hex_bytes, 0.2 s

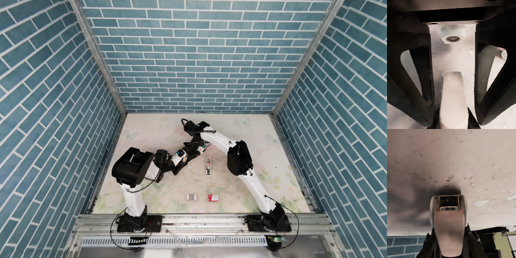R -36 839 460, -45 83 -34, 54 -4 -84, 36. L -43 871 455, 74 48 47, 54 -1 -84, 26. Camera 884, 1 77 63, 100 -1 0

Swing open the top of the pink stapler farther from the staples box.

8088008038008008009F0800800800800800800D37
